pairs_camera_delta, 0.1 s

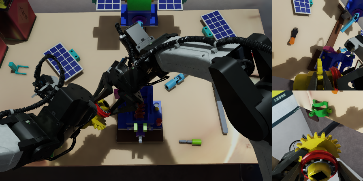R -84 39 693, -74 61 27, 63 51 58, 61. L -135 42 687, 14 -22 96, 76 -60 -25, 10. Camera 856, -1 -41 -91

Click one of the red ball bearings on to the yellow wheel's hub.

R: position x=+0 y=-2 z=-2 rotation rx=+0.6 ry=+0.2 rz=+0.2 grip=-41 | L: position x=+1 y=-3 z=-1 rotation rx=+0.4 ry=+0.2 rz=-0.3 grip=-10
